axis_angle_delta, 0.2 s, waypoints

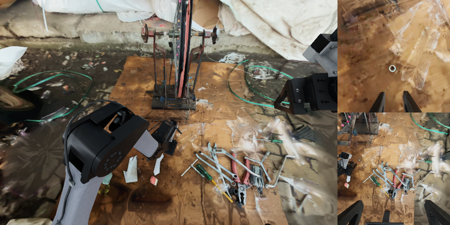R 275 -293 462, 47 0 -88, 2 -100 1, 92. L 376 1 46, 49 -29 -82, -46 -89 4, 28. Camera 52 5 711, 61 0 -79, 1 -100 0

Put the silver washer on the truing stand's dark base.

right position: 0.0 0.0 0.0
left position: 2.2 -0.9 -1.0; rotation: 0.57 0.40 0.72 6.0; gripper: 2.8
